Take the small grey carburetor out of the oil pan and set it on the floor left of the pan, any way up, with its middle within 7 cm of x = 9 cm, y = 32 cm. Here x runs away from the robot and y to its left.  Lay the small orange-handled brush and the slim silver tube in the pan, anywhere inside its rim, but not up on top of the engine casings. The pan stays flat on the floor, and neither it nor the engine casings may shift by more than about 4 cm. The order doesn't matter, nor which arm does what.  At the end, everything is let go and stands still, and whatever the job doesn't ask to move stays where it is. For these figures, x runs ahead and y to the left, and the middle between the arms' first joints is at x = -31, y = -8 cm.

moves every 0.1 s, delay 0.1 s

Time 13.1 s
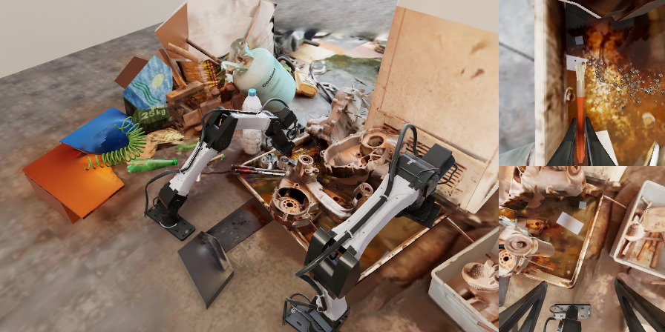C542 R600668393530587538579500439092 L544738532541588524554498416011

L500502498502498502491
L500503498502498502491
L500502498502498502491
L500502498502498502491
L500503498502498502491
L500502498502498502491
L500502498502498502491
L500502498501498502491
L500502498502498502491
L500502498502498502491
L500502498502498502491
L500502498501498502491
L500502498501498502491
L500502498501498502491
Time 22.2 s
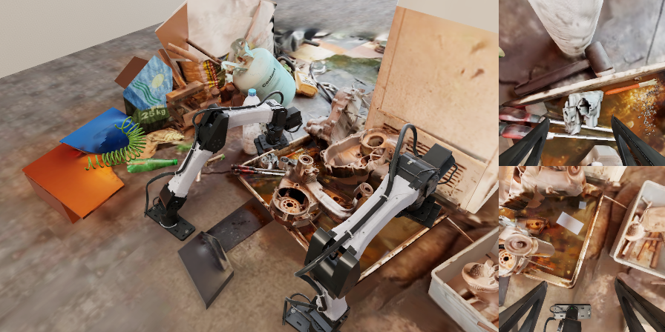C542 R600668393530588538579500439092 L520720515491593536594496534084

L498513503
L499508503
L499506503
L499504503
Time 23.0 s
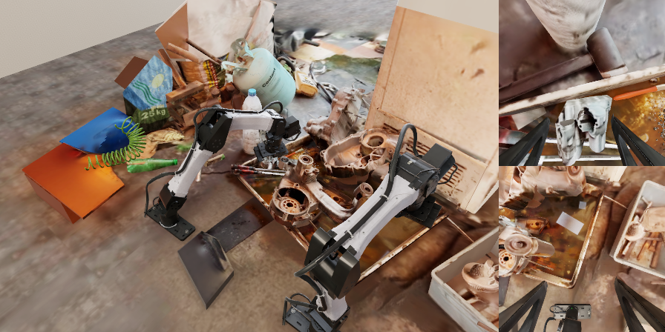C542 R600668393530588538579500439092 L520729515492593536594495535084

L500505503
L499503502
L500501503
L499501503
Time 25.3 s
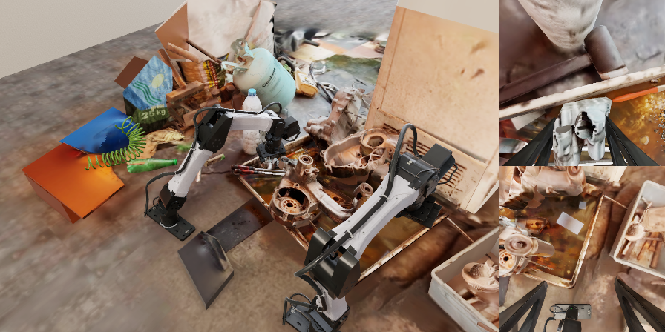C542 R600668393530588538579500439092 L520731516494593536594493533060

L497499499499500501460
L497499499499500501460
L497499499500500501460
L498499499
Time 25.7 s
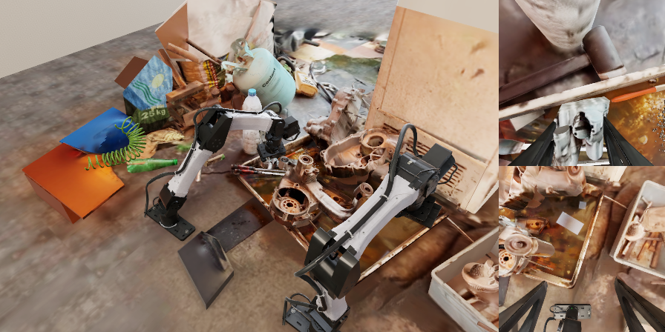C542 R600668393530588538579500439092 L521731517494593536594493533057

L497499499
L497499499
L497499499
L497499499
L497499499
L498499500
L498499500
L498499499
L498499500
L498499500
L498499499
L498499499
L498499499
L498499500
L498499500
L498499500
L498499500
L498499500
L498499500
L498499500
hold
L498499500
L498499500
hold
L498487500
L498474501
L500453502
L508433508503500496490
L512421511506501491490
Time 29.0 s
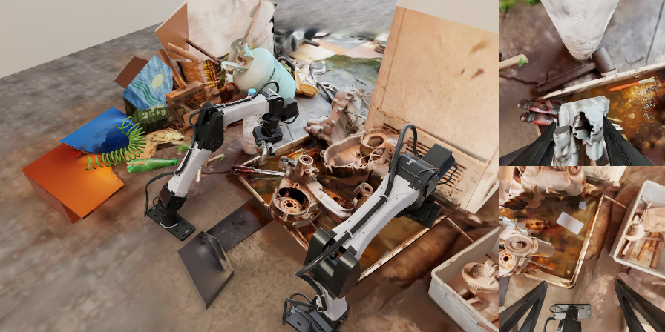C542 R600668393530588538579500439092 L514709514489594532595500531057

L469471483504507494490
L468477484504507494490
L467482485504507495490
L466484496503507496490
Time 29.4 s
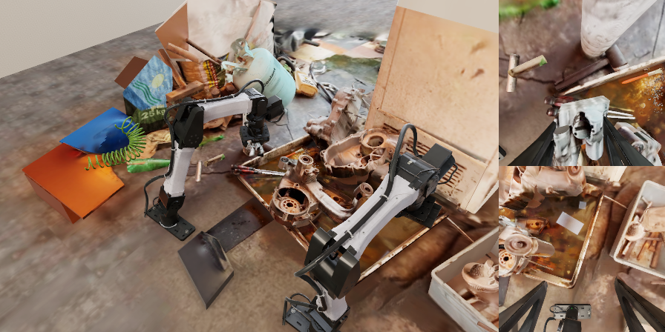C542 R600668393530588538579500439092 L501705507493594533597498524057

L467484506503508495490
L468485514504508495490
L472486522504509496490
L478486529503510496490
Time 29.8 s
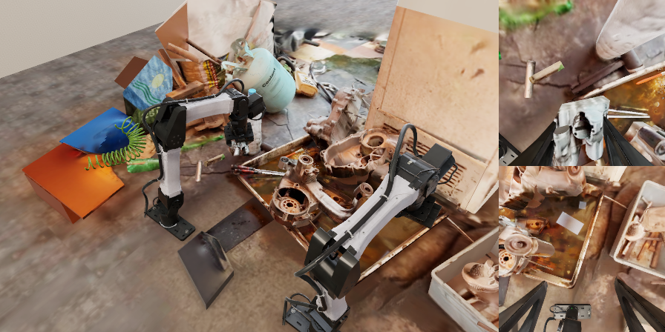C542 R600668393530588538579500439092 L487704508496594533598497520057

L482487535503511496490
L485487538503512497490
L489488539503512497490
L494487542503512497490
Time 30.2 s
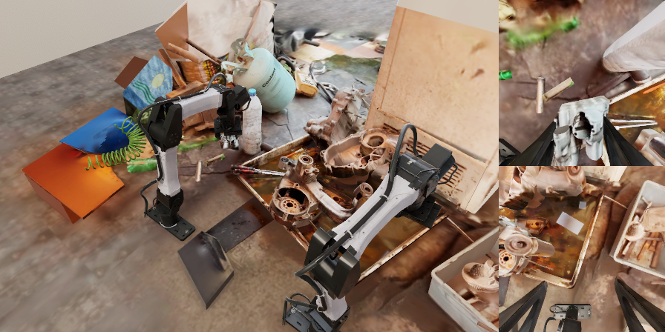C542 R600668393530588538579500439092 L477704518499595532599497514057

L498487547504512496490
L500486551505512495490
L499485551505512495490
L500491551505512495490
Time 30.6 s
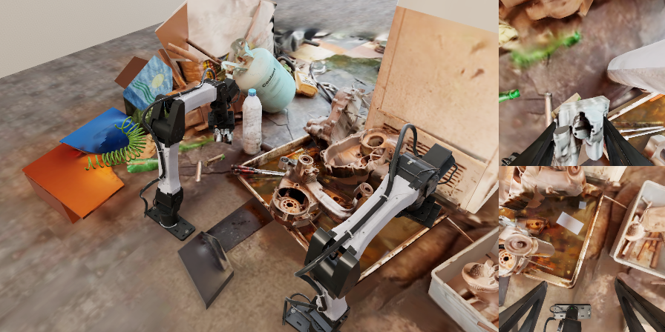C542 R600668393530588538579500439092 L471704530501595530600497506057

L500498549505512495490
L501503545505511496490
L505513534505511496490
L509519526506511495490
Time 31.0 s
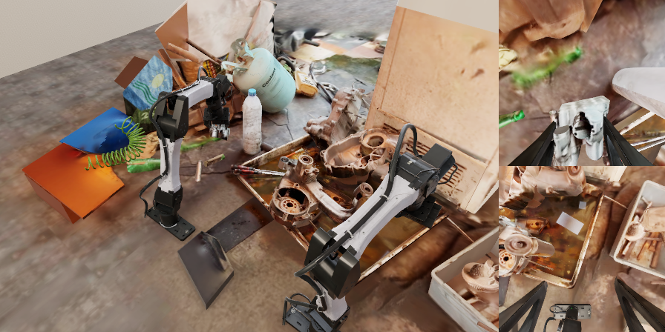C542 R600668393530588538579500439092 L467709542504595530600496498057

L510527517504511496490
L508537506500509497490
L508536505500506497490
L508530505500504497490
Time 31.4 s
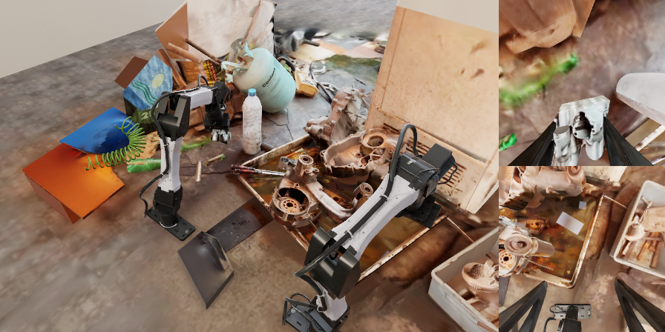C542 R600668393530588538579500439092 L468719546509594533599495489057

L508523506501503497490
L508514507502503497490
L507511507502502497490
L507510508502501497490
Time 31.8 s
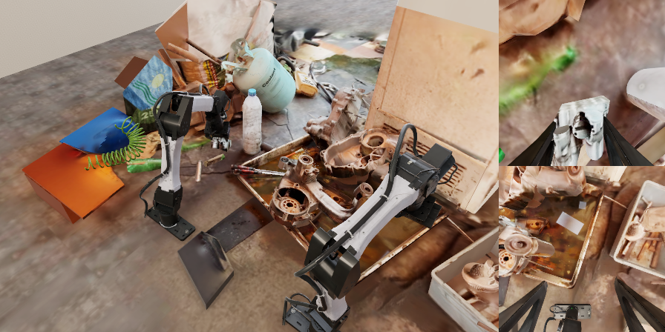C542 R600668393530588538579500439092 L468728546509594532599495486057

L508509508502501497490
L507509508501501497490
L507508508501501497490
L508507509502501497490
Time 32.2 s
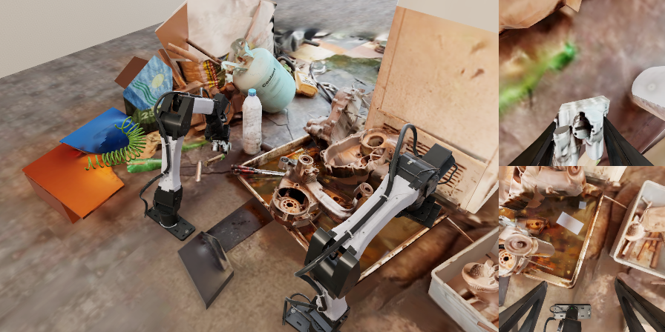C542 R600668393530588538579500439092 L467731545509594532599495486057

L508507508502500497490
L508505507501500497490
L508503507501500497490
L508500508502500496490
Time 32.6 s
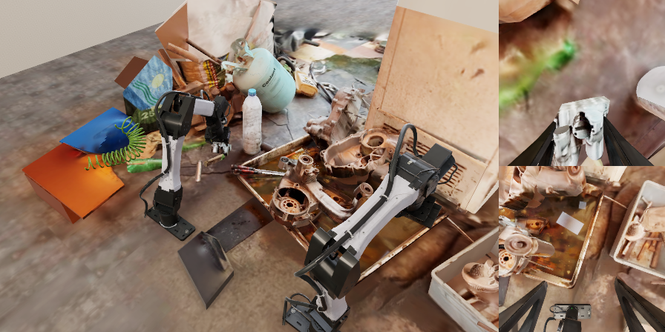C542 R600668393530588538579500439092 L467734545509594532599495486057

L508500508502500496490
L508500508502501497490
L508500508502501497490
L508500508502500497490
L508500508502500497490
L508500507502500497490
L508500507501500497490
L508500507501500497490
L508500507502501497490
L508500507502501497490
L508500507501500497490
L508500507501500497490
L508500507501500496490
L508500507502500496490
L508500507502500497490
L508500507502500497490
L505500505501500497528
L502500503501501497528
L501498503501501497523
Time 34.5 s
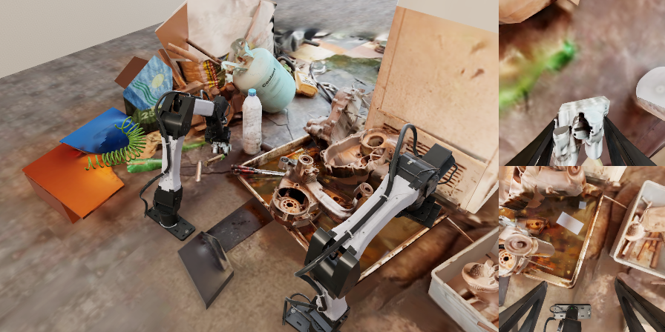C542 R600668393530588538579500439092 L467734546510594532599495486072

L500496503501500497500
L503480505502500497500
L506467504502501496500
L506444503504500496500
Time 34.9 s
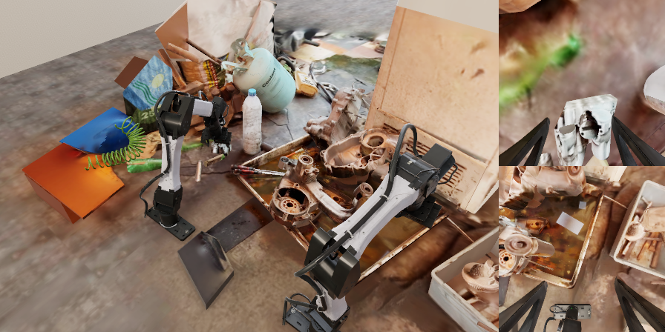C542 R600668393530588538579500439092 L465735543508596528599496486084

L507423508508499495500
L503429500510497495500
L498447490510496496500
L493466478506495497500
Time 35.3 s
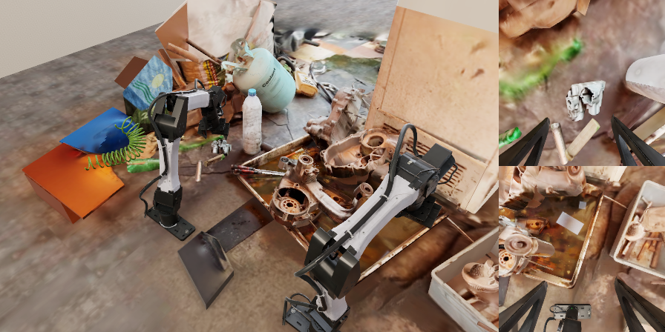C542 R600668393530588538579500439092 L464718540508595530599495487084

L488484468502494499500
L486493465502493500500
L485495464502493501500
L490494478502494500500
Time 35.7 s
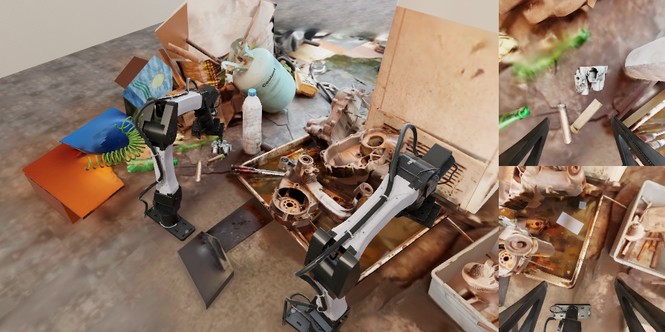C542 R600668393530588538579500439092 L458713529507595532599496491084

L490493479503494500500
L489496474502494500500
L486496466502493500500
L492494478503494500500
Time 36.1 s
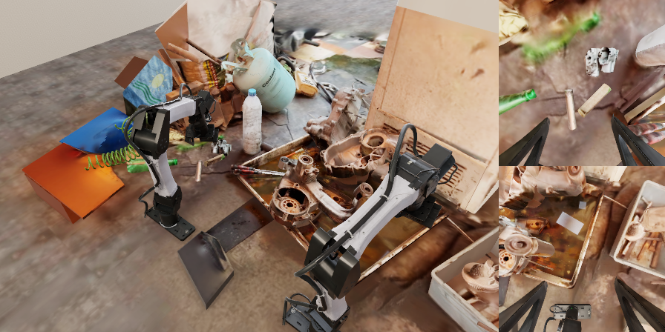C542 R600668393530588538579500439092 L453713518504595532600498495084

L492498478503495500500
L490503474501495501500
L487505466501494501500
L493500479502495500500
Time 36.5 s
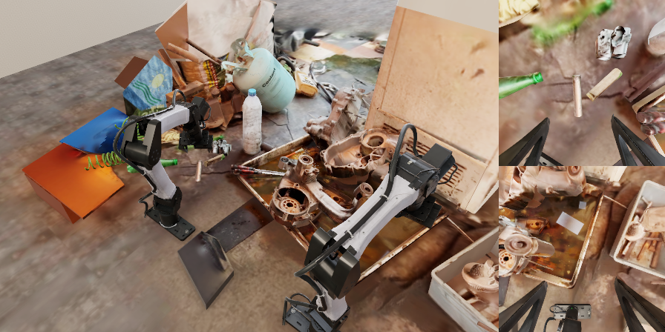C542 R600668393530588538579500439092 L448714508501595533600499500084

L497511488502495500500
L500522494502495500500
L500527493501495500500
L500521495502496500500
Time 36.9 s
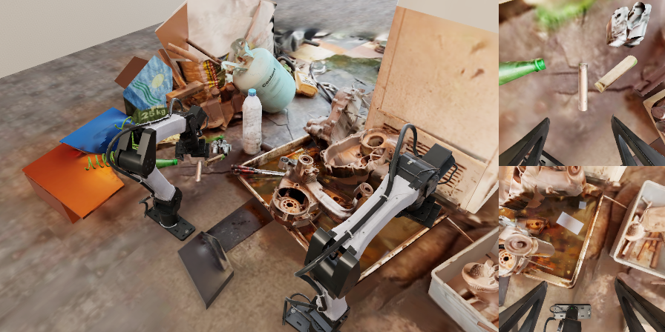C542 R600668393530588538579500439092 L445719502498594533600500504084

L502511499503496500500
L503509502502497500500
L504508505503498499500
L504509505502498499500
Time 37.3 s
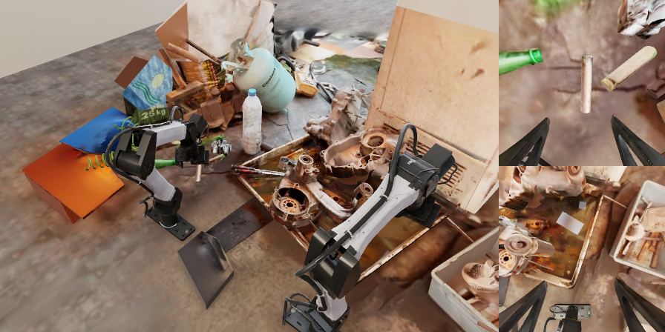C542 R600668393530588538579500439092 L444725500497594533600501506084

L504509503
L504508504
L504508504
L504509504
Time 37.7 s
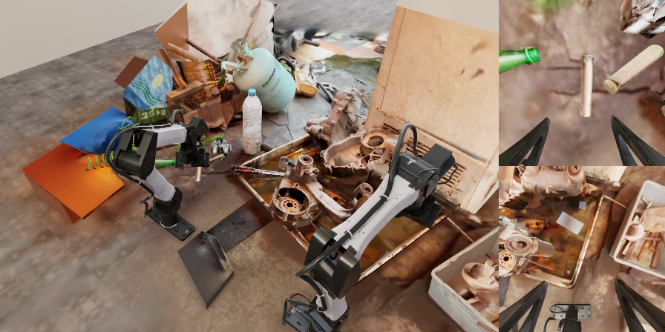C542 R600668393530588538579500439092 L444728500497594534600501507084

L504508504
L504505504
L504502504
L504501504
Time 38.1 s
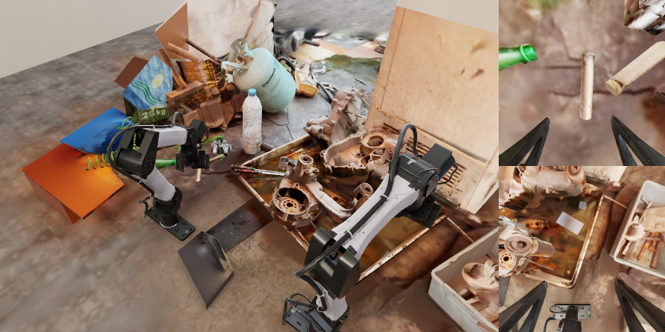C542 R600668393530588538579500439092 L444730500497594534600501507084

L504501504
L504500503
L504500503
L504500503
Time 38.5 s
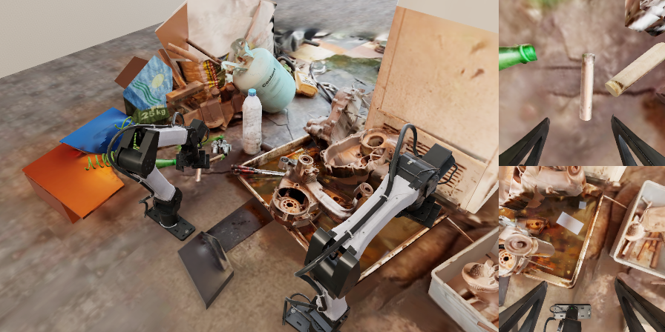C542 R600668393530588538579500439092 L444730500497594534600501507084

L503500503
L503500503
L503500503
L503500503
L503500503
L503500502
L502499502
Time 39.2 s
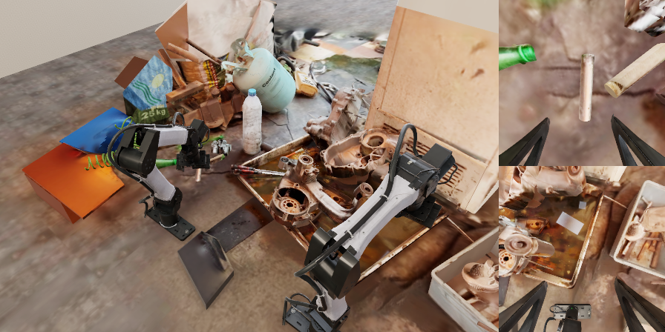C542 R600668393530588538579500439092 L444731500497594534600501508084

L502498502
L501498502
L501498502
L501498502
L501498502
L501498502
L501498502
L501498502
L501498502
L501498502
L501498502
L502501502501501500464
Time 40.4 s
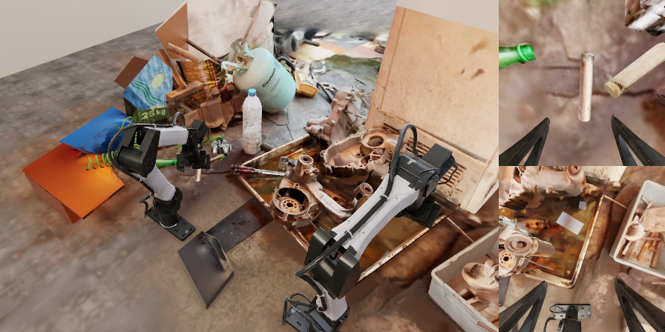C542 R600668393530588538579500439092 L445731500497594534600501508084

L502504501501501500464
L501507499500502500483
L499511496
L499514493498502501500
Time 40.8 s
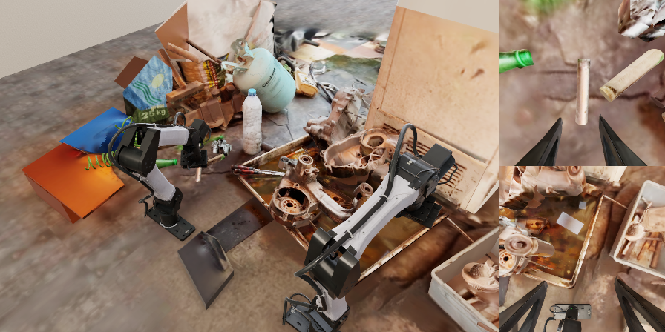C542 R600668393530588538579500439092 L446730502498593537600499507049

L498517491497503501500
L498516491497503501500
L498516491497504501500
L498514491497504501500
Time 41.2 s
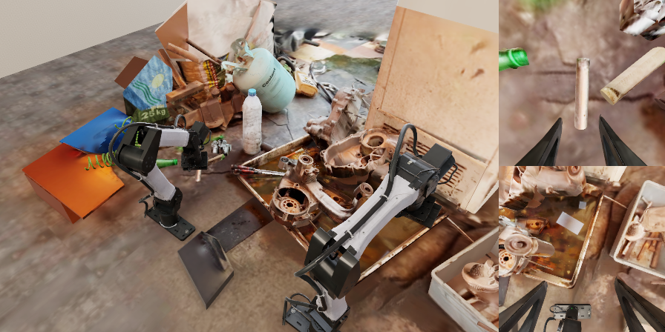C542 R600668393530588538579500439092 L446733502498593537600499507049

L498514491496503501500
L499515491496503501500
L499516492496502501500
L498517491497502501500
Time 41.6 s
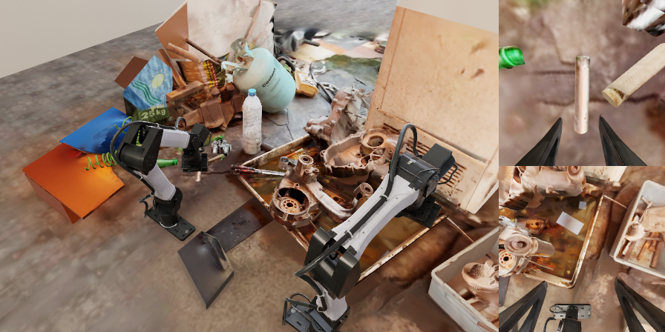C542 R600668393530588538579500439092 L446735502498593537600500506049

L498517491497502501500
L498517490497502501500
L498516491496502501500
L498516491496502501500
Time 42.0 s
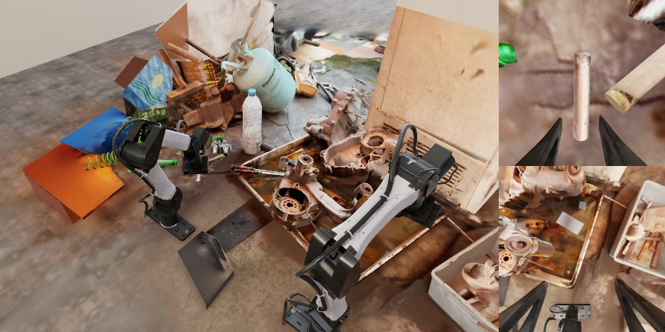C542 R600668393530588538579500439092 L446739502498593537600500506049

L498516491497502501500
L497516491497502501500
L497516490497502501500
L497516491497502501500
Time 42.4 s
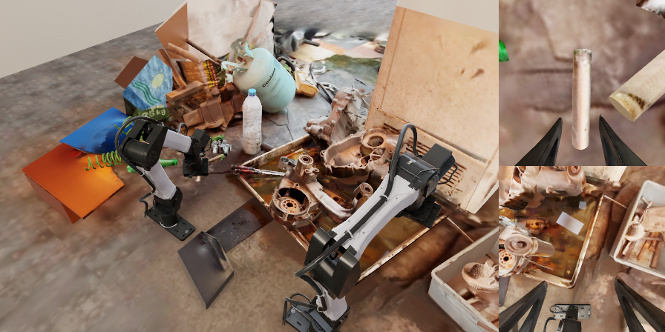C542 R600668393530588538579500439092 L446741503499593538600499505049

L500500500500500500500
L500500500500500500500
hold
hold
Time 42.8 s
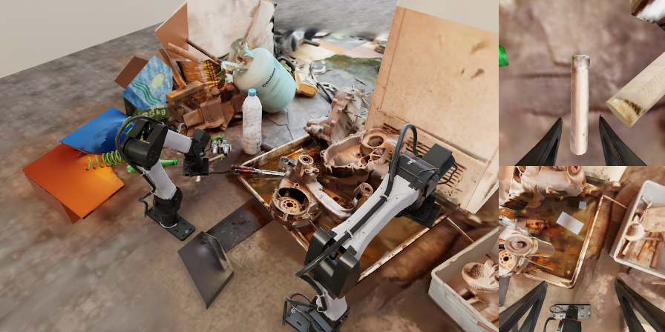C542 R600668393530588538579500439092 L447741504499592540600499506049

L500500499499500500460
L500500499499500500460
L500500499500500500474
L500500499499500500477
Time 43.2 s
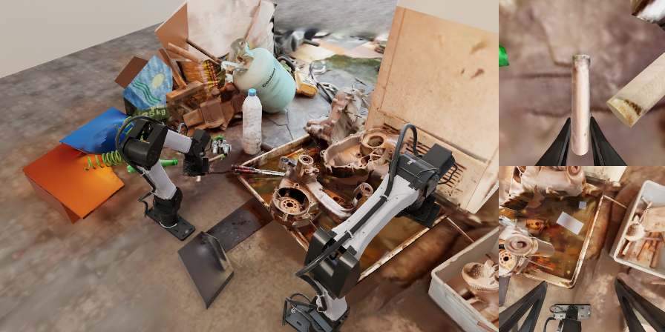C542 R600668393530588538579500439092 L447741504499592540600499506025

L500500499499500500477
L500500499499500500477
hold
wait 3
L500487499
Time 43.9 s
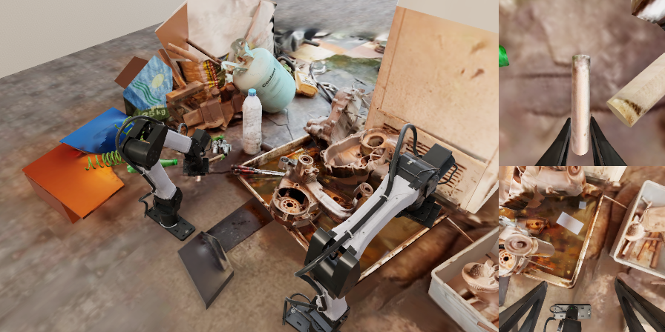C542 R600668393530588538579500439092 L447741504499592540600499506025

L499474499
L500453502
L503434509506500497490
L508421516510503495490
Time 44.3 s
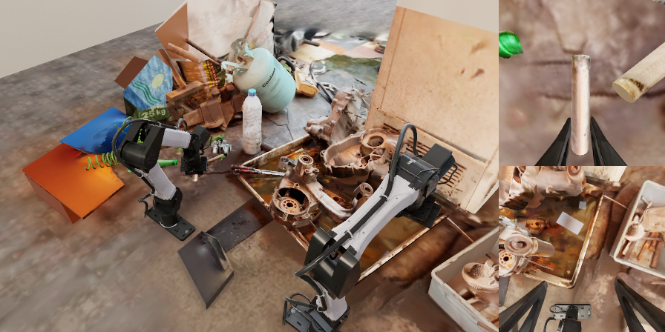C542 R600668393530588538579500439092 L444735499495595531600504505025

L510419516510505494490
L527434512508511495490
L544447510506517495490
L553468508504519495490
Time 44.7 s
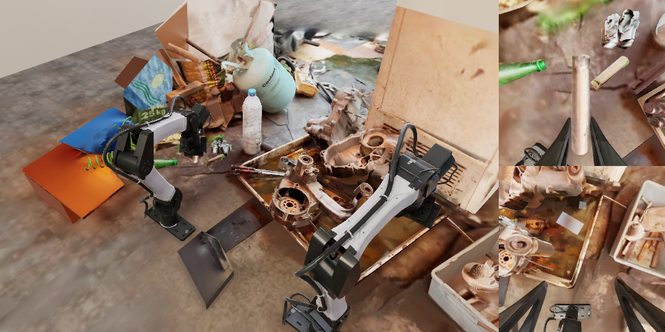C542 R600668393530588538579500439092 L449712502499593536600501500025

L551484506502517496490
L548493504501515497490
L534492505502510497490
L535490507503509496490
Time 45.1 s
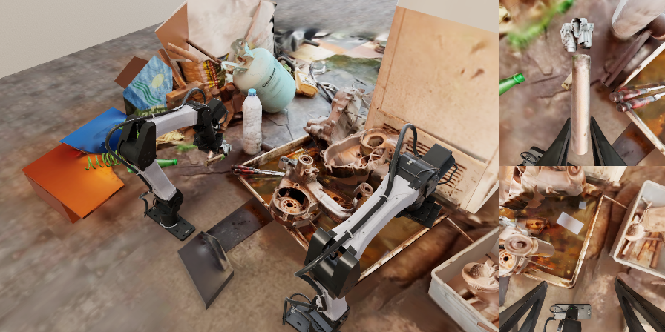C542 R600668393530588538579500439092 L464709502506594534598500481025

L539489508504510495490
L548490508503513495490
L536491507503510495490
L536491508503510495490
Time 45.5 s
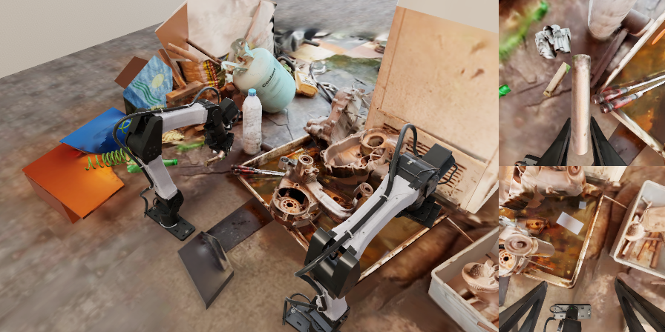C542 R600668393530588538579500439092 L476709503511594532596499471025

L540490508503512495490
L549490510502515495490
L538491507502512496490
L538491508502512495490
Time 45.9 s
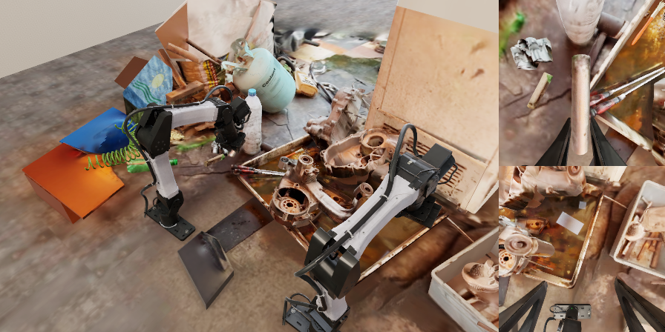C542 R600668393530588538579500439092 L487709504515594530592498461025

L541489509502513495490
L549489511502516495490
L538491508502513495490
L538491508502513495490
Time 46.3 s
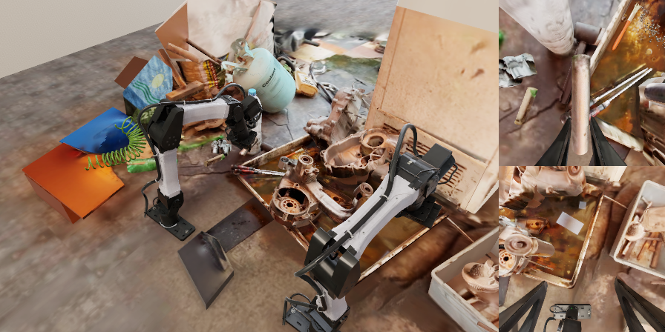C542 R600668393530588538579500439092 L498709507519594528587496451025

L541490510502514495490
L549489512502516495490
L536492507501514496490
L536492507500514496490
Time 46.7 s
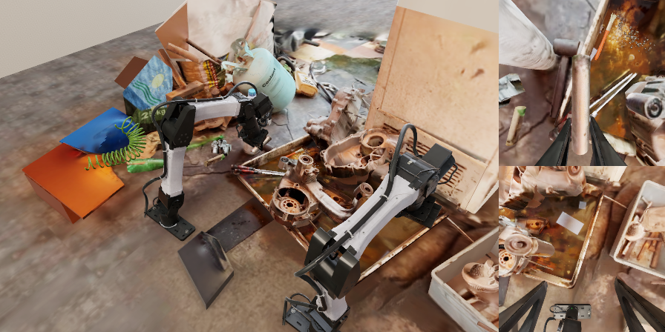C542 R600668393530588538579500439092 L510709510524594525581495442025

L539491509500515496490
L549490512501517495490
L537492506501514495490
L536495506501514495490
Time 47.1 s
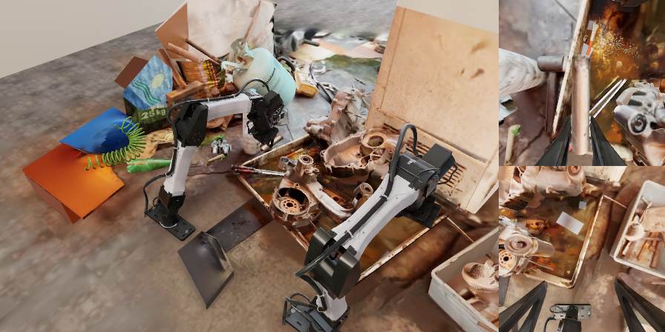C542 R600668393530588538579500439092 L521710513526594521574494433025

L539497508501515495490
L547499511501517495490
L534500505500514496490
L527510502500515495490
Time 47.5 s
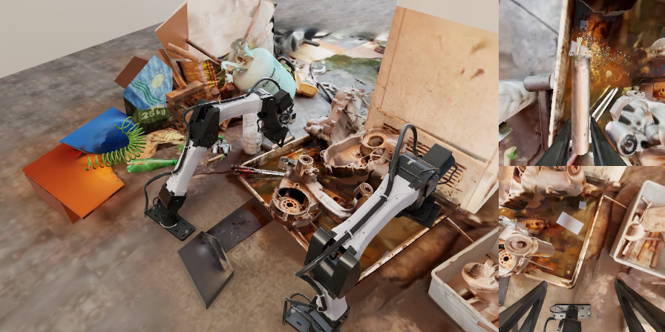C542 R600668393530588538579500439092 L532712517529594518566493425025

L522517502500515495490
L525525505500517494490
L519535503499515496490
L513535501499512496490
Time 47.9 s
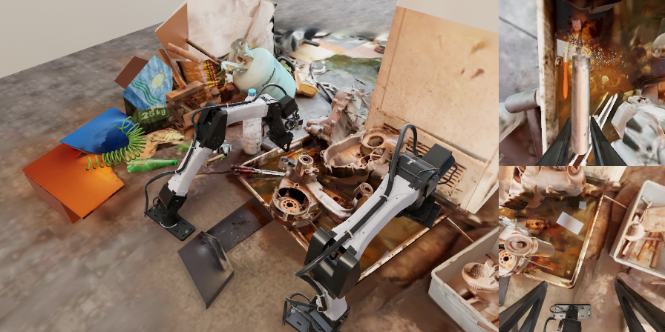C542 R600668393530588538579500439092 L538720518533593513556492418025

L506531499499509497490
L502528497498507498490
L501522498498506499490
L501519498498504499490
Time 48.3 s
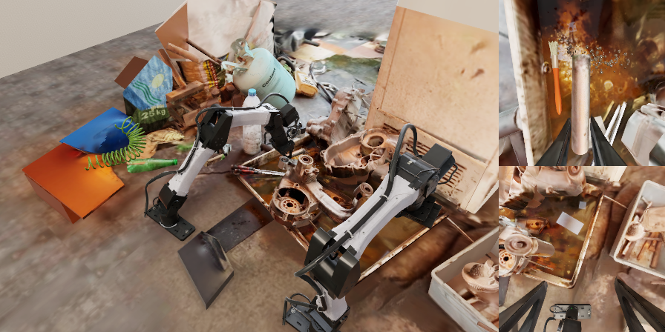C542 R600668393530588538579500439092 L540729518535593511550492414025

L502516499499504498490
L502515499499503498490
L500515498498503498490
L500515498498503498490
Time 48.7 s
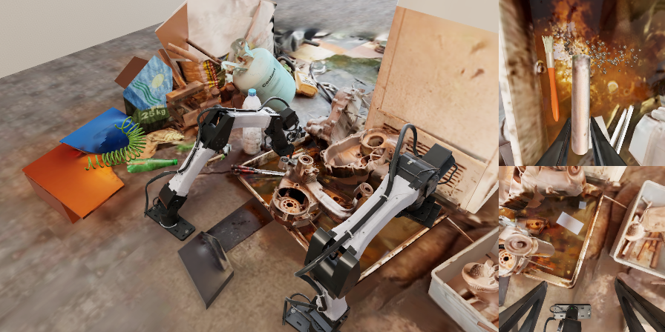C542 R600668393530588538579500439092 L541733518536593511549492413025

L500514498498503498490
L501513498498503499490
L501512498498503499490
L501509499498503498490
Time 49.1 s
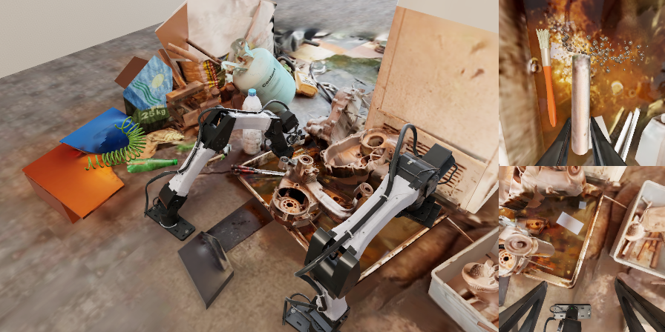C542 R600668393530588538579500439092 L541736518535593511549491413025

L501505500499502498490
L500505499499502498490
L500505499499502498490
L500505499498502498490
